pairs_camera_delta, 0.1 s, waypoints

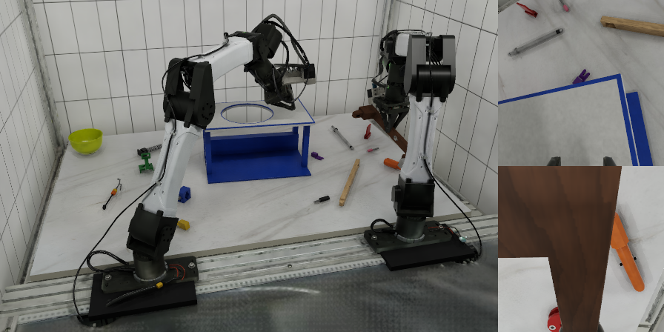R 408 -110 1298, 0 87 49, 94 -17 31, 12. L 117 -174 1250, 56 50 66, 0 80 -61, 24. Camera 685, 0 -87 -49

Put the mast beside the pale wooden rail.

R: position x=+0 y=+0 z=+0 rotation rx=+0.4 ry=-0.3 rz=+0.0 grip=-12 | L: position x=-17 y=-28 z=-2 rotation rx=+4.1 ry=+0.8 rz=-1.1 grip=+1
